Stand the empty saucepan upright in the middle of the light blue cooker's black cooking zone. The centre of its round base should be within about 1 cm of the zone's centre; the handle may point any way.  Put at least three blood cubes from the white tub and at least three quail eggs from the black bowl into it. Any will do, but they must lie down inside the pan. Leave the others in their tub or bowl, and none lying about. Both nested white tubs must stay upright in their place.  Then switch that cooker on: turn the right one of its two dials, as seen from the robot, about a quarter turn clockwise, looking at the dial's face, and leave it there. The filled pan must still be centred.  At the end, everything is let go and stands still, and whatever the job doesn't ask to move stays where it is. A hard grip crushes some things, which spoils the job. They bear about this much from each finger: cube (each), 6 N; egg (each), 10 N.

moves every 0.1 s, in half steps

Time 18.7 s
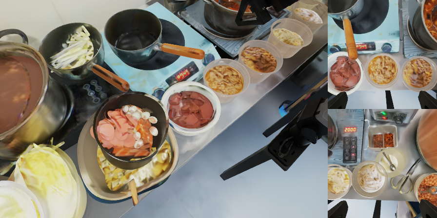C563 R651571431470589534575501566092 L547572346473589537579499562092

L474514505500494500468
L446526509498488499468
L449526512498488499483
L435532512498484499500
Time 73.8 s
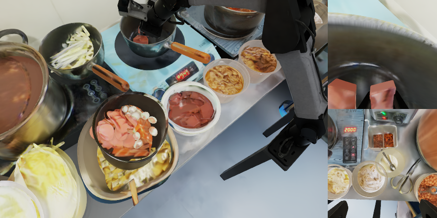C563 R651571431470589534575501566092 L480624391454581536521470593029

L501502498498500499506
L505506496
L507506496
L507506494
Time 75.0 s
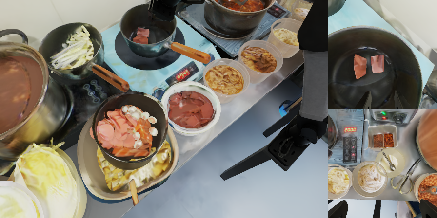C563 R651571431470589534575501566092 L490602383453580537521470593031

L560428389490504503500
L553426381490504509500
L545424389494506514500
L541436403494510516500
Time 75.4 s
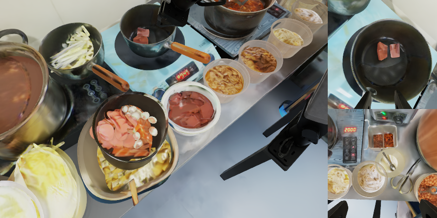C563 R651571431470589534575501566092 L497593366451581534520473594031

L531462433493510512500
L533478434493510512500
L538486429493510512500
L544484415494510514500
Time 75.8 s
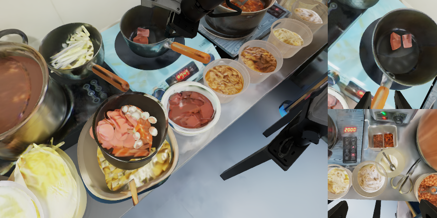C563 R651571431470589534575501566092 L503594355452582531522478595031

L526466438499508519500
L526472445495510510500
L531490448488512495500
L533504449485510490500
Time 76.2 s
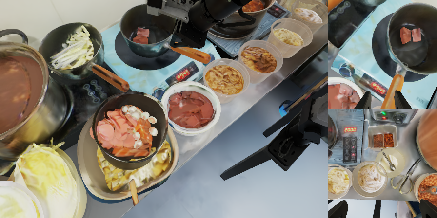C563 R651571431470589534575501566092 L505593346452583529524481595031

L547518441480510483500
L555524438479510479500
L553526439479510479500
L558536435479508477500
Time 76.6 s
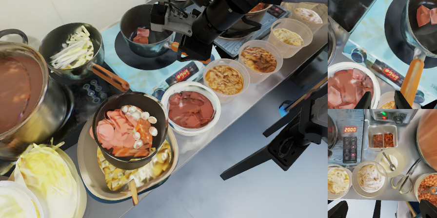C563 R651571431470589534575501566092 L510598338462590522524487596031

L565546436478510473500
L567554437477510471500
L567558435475508470500
L563562436475508470500
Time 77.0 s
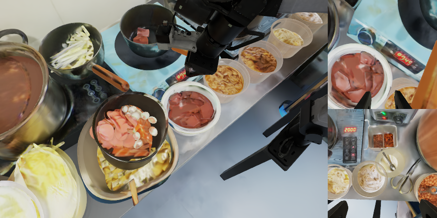C563 R651571431470589534575501566092 L517605331475596515525492596031

L559562437473508472500
L547562445477506477500
L533560457483506484500
L526554466487506489500
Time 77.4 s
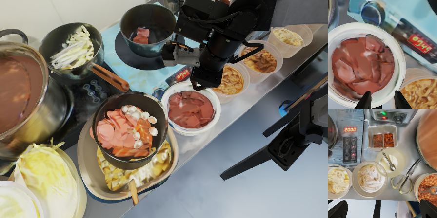C563 R651571431470589534575501566092 L522613326485599508526496596031

L515546473490504495500
L506536477491504498500
L502532479494504500500
L504530478494504500500
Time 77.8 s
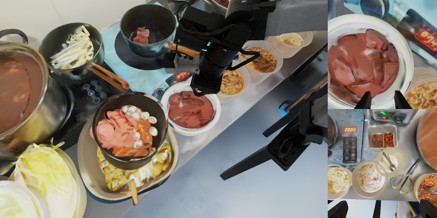C563 R651571431470589534575501566092 L523618324487599507527497596031

L507530479493504498500
L507528481493504498500
L507528481493504498500
L507522481494502500500
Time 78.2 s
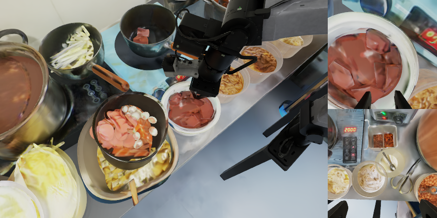C563 R651571431470589534575501566092 L523620324487599507527497596032

L508516483494502500500
L508512483494502500500
L508512483494502500500
L510512483493502498500
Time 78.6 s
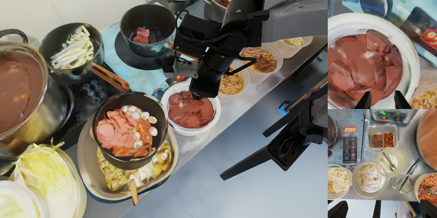C563 R651571431470589534575501566092 L523621324487599506527497596032

L510512483493502498500
L508508485
L505502490
L503498495
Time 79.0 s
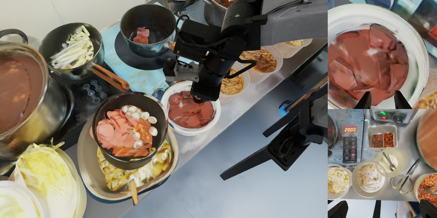C563 R651571431470589534575501566092 L524623322488599504528500596032

hold
hold
hold
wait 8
L500504500
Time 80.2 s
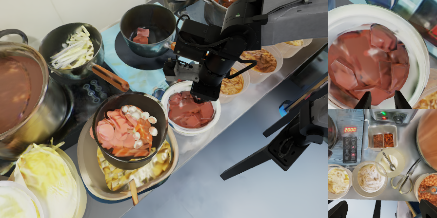C563 R651571431470589534575501566092 L524622322488599504528500596032

L498510501
L496516501
L492518502
L488520501
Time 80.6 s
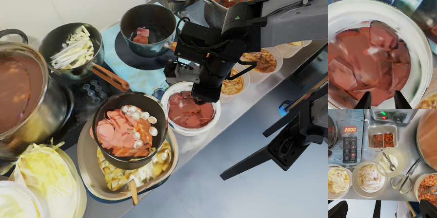C563 R651571431470589534575501566092 L524624321488599503528500596032

L486522502
L487524504
L487528506
L489532505
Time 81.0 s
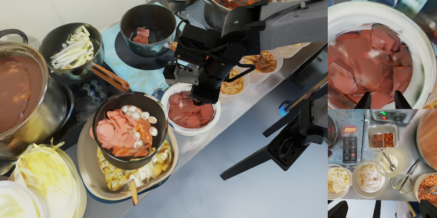C563 R651571431470589534575501566092 L524625321487599504528500596032

L489534505
L489536505
L489538505
L491534505
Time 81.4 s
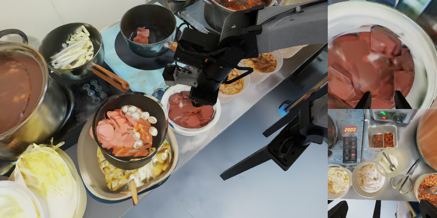C563 R651571431470589534575501566092 L523627321486599504528500596032

L493528504
L493524504
L495522504
L495522504
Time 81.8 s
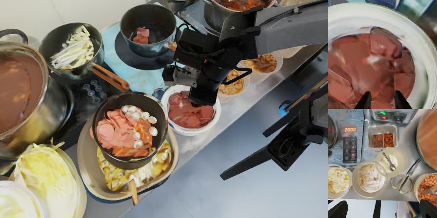C563 R651571431470589534575501566092 L523628322486599504528500596032

L497522503
L497520503
L497510503
L499504502
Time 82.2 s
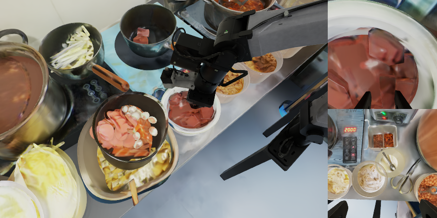C563 R651571431470589534575501566092 L522630322488599504528500596032

hold
hold
hold
hold
hold
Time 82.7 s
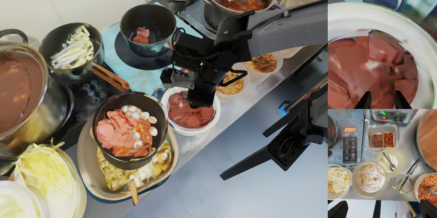C563 R651571431470589534575501566092 L522630322487599504528500596032

L502500501502502499486
L502500499502500499486
L502500499502500499492
hold
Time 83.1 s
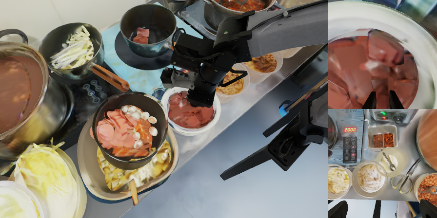C563 R651571431470589534575501566092 L522631322487599504528500596018

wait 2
L498504501
L498510501
L496516501
L496518501
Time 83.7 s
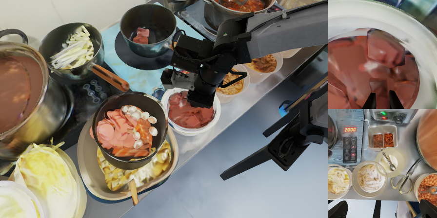C563 R651571431470589534575501566092 L522632322487599504528500596018

L494514502
L496508501
L496502501
L496502501
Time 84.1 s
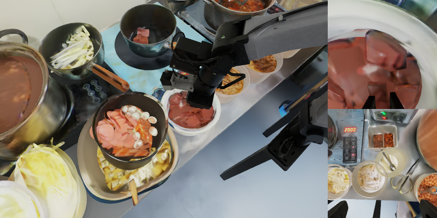C563 R651571431470589534575501566092 L522633322487599504528500596018

hold
hold
L498502501501500502492
L498500501501500502492
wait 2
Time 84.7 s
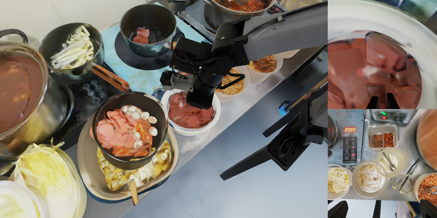C563 R651571431470589534575501566092 L522633322487599504528500596011

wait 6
L500498500500500500505
L500498500500500500505
hold
hold
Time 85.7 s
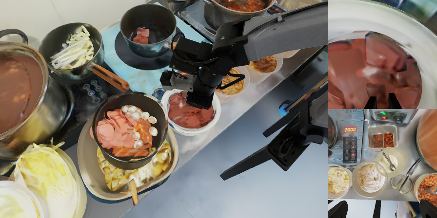C563 R651571431470589534575501566092 L522634322487599504528500596015

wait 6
L500498500500500500495
L500498500500500500495
hold
hold
